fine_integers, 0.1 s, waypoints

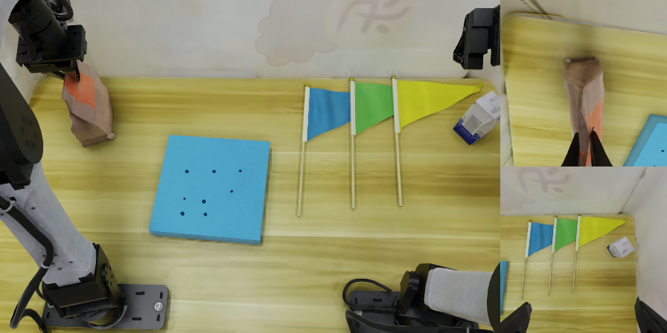R 279 -296 315, 49 -2 -87, -1 -100 1, 92. L 372 337 141, 8 1 -100, 13 -99 0, 8. Camera -83 -1 720, 44 3 -90, 3 -100 -2
27862,-29635,31514,30245,-23,7904,9180,37176,33716,14065,-31287,-2045,-1297,793

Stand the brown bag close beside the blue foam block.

27862,-29635,31515,30245,-24,7905,9180,37176,33716,14665,-31329,-2133,-1332,0
